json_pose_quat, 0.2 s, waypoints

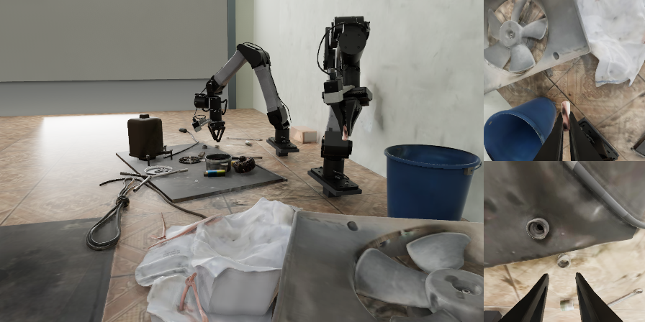R 256 -457 37, -2 -1 -100, 10 -99 1, 41. L 93 485 247, 13 36 -92, 72 -68 -16, 9. Camera 506 1255 410, -20 -94 -27, -98 21 0
{"right": {"position": [0.256, -0.457, 0.037], "rotation": [0.003, 0.999, 0.052, -0.010], "gripper": 0.041}, "left": {"position": [0.093, 0.485, 0.247], "rotation": [0.143, -0.906, -0.376, -0.131], "gripper": 0.009}}

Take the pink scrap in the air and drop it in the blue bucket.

{"right": {"position": [0.259, -0.457, 0.038], "rotation": [0.002, 0.999, 0.051, 0.001], "gripper": 0.042}, "left": {"position": [0.053, 0.491, 0.242], "rotation": [0.143, -0.889, -0.422, -0.103], "gripper": 0.000}}
